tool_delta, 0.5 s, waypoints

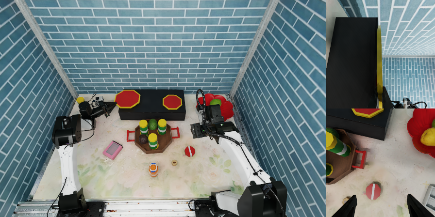R 188 698 448, -15 82 55, 97 1 26, 71. L -301 793 695, 80 2 61, -1 -100 3, 6. Camera 890, 1 77 64, 100 -1 0

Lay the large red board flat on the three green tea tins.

R501500500500500500501 L499521498499500501494
